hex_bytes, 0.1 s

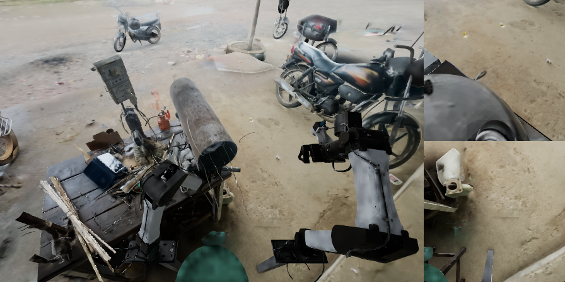R 389 548 395, -3 90 44, 100 2 3, 95. L 11 801 552, 27 46 84, 95 1 -31, 29. Camera 850, -1 75 66, 100 2 0

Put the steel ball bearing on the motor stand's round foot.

8008008008008008000007F07FA8077F37C37FAC57
